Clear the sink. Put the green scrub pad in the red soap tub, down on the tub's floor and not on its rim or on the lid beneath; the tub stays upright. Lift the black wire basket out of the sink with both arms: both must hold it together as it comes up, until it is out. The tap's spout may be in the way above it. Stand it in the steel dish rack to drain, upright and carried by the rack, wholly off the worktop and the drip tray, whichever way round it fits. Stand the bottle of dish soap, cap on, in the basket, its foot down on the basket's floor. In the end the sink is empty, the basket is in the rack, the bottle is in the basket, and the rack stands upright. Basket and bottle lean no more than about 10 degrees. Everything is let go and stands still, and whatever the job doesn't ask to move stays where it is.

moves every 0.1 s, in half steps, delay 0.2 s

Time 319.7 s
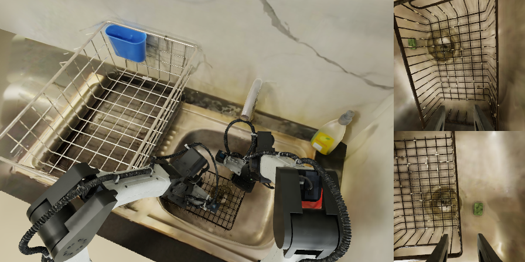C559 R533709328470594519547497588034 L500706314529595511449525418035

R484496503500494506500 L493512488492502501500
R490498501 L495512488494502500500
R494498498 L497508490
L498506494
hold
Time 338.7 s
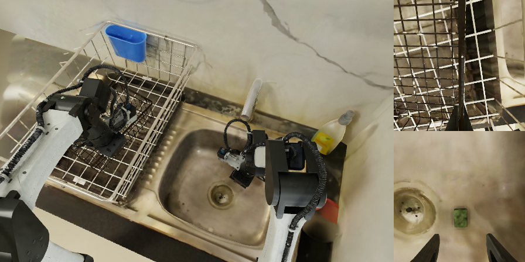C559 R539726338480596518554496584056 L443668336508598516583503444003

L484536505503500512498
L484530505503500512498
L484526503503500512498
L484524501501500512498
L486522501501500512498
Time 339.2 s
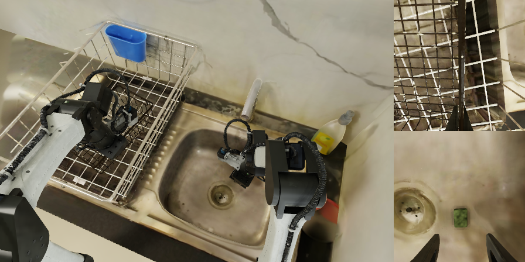C559 R539726338480596518554496584056 L443671336508598517583503444003

L486522499501500512498
L486522499501500512498
L488518497501500510498
L494510498
L498506498
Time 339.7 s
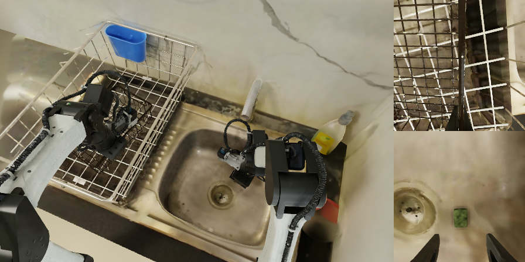C559 R539726338480596518554496584056 L441673337503598518583508445003

hold
L502502496
L502500496
L502500496
L502500496
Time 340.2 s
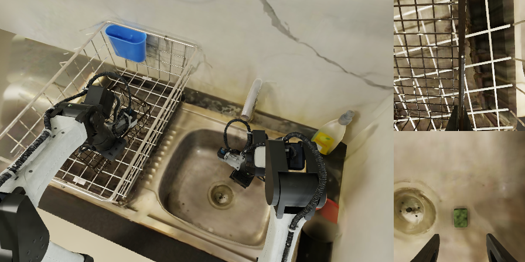C559 R539726338480596518554496584056 L440674337502598519583509445003

L502500496
L502502496
L502500496
L502500496
hold
hold
L502502496
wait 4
R498514502498500500500 L502500498498500498532
R498524502494500500500 L502500498498500498532
R496534504492500501500 L500500498498500500522
R496540504490500501500
R496540502490500501500
R496538498490500499500
R496536498490500499500
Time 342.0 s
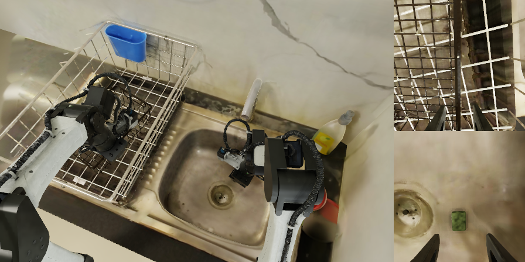C559 R539729339480597516554497584056 L441674336502598519583509444033

R494538498490500501500
R494540496490500499500
R493536492490500499500
R494530494492500501500
R496524496492500501500
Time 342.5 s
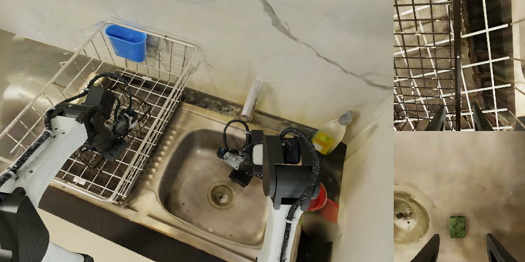C559 R538732340480597514554499584056 L441674336502598519583509444033

R496522496492500501500
R496522496494500500500
R495522490492500499500
R495520488492500499500
R498512494
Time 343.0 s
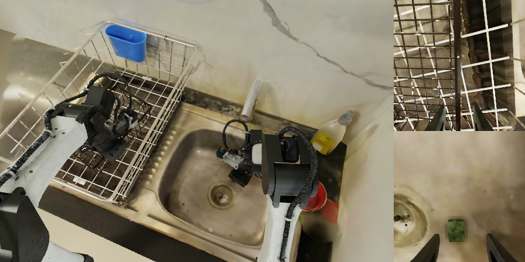C559 R538734340480597513554500584056 L441674336502598519583509444033

hold
hold
R502500496
R502502496
hold
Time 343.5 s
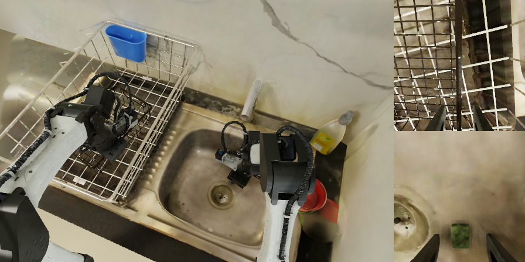C559 R538735340480597511553501585056 L441674337502598519583509444033

hold
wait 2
R502508498500500500495
R502514496500500500495
R502514496500500500492 L500470498
R502508500502500500492 L500440496
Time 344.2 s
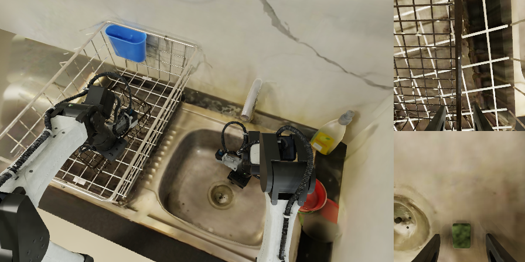C559 R538736339480597510554502584052 L441674337502598518583509444033

R502506502502500500492 L500426494
R508468495502502500492 L489404485500496498500
R515432491502504500492 L478388475498492498500
R533392480500510498492 L452382479504480496500
R546356475502516496492 L427388485510468493500
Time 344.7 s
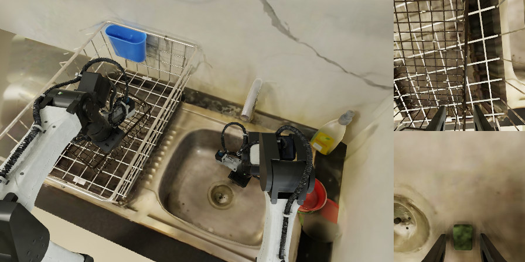C559 R538735338480598509554504584037 L441658339503598522583510445033

R556360474502518496492 L419426484507464491500
R556384464498520496492 L431444487509464489500
R551408452492518497492 L445454492513468489500
R535438456492514497492 L468460494513478489500
R535432461494514496492 L466456498515478489500
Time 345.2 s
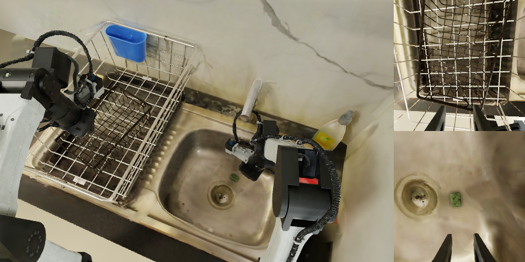C559 R545712336482597513562501579023 L426644339499596527592511463033

R540422467498514494492 L460452503519476489500
R548408469500518494492 L450448505523470488500
R543418481502514494494 L462458505519476491500
R543414483504514494495 L464456506521476491500
R545414477502516494495 L461450513523476490500
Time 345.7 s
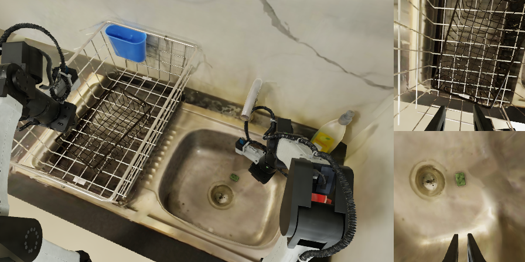C559 R551701330484598510568504573008 L416639340497595532597510478034

R550406471502518494495 L449446516525470488500
R543418479504514494500 L461454515523476490500
R544420475504514494500 L463462517521476491500
R548422467500516494500 L461466519521476491500
R557412460500518494506 L448458526525470490500
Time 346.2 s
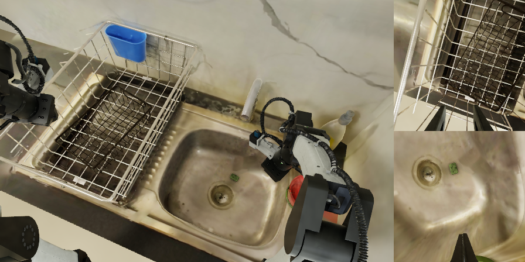C559 R559688327486599510575504566000 L407633341495592540600508495034

R546422469504514494500 L456464525521476491500
R549436461502514494500 L456468529521476491500
R557450448500514494500 L454468531521476491500
R566454445500516494500 L450466531523474490500
R559456456503512492500 L458468529522478493500
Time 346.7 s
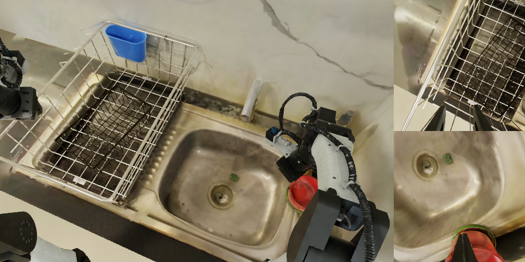C559 R567680321487599509582505557000 L399628342491589545599505510034

R548462465505506492500 L476476524518486495500
R540470469505502492500 L488482523516494497500
R536476471505500492500 L493486520514496497500
R534478474505500492500 L493486520514496497500
R528478476505498492500 L491486519514496497500
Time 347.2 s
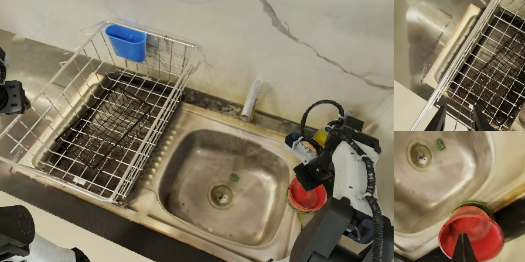C559 R576678315489599508588506548000 L394626343489587547598503518034

R524480476503498492500 L491486519514498499500
R522480476503498492500 L493488517512498499500
R520482477503498492500 L497492512508498499500
R520482477503498492500 L500496506
R519482479503498492500
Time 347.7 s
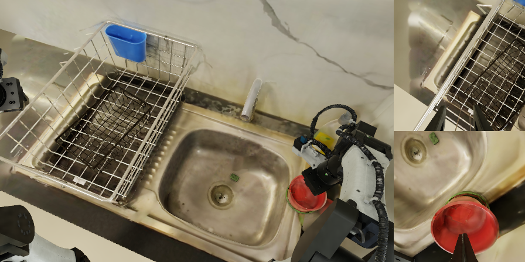C559 R580678312490599508589506546000 L393624346489585552598501519034

R513482481504498494500
R509482483504496494500 L502504496
R505482486504496494500 L502504496
R505482488504496494500 L502504496
R505482488504496494500 L502502496
